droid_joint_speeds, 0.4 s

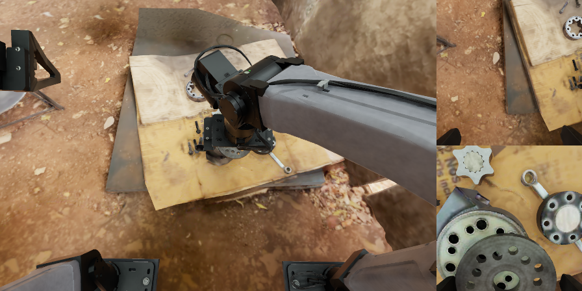R joints 40 98 73 -52 10 39, 288 -33 101, 26 0 -97, -1 -100 0, 92. L joints 13 76 99 -84 7 11, 274 285 321, 48 0 -88, 1 -100 0, 92. Camera 56 0 547, 44 2 -90, 1 -100 -1

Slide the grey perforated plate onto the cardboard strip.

[0.00, 0.00, 0.00, 0.00, 0.00, 0.00, 0.00, 0.00, 0.00, 0.00, 0.00, 0.00, 0.00, 0.00]
